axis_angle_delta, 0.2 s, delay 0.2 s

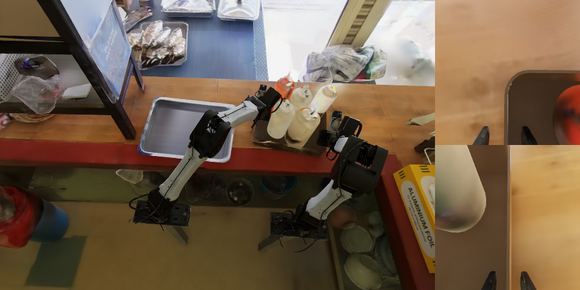R 385 -389 34, 63 -5 -77, -12 -99 -3, 24. L 494 -98 27, 59 -8 -81, -12 -99 1, 31. Camera -192 44 947, 47 3 -88, 9 -100 1

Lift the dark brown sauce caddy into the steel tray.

right gripper: 1.9
left position: -0.1 0.0 -0.2; rotation: -0.10 0.99 0.00 0.2; gripper: 2.6
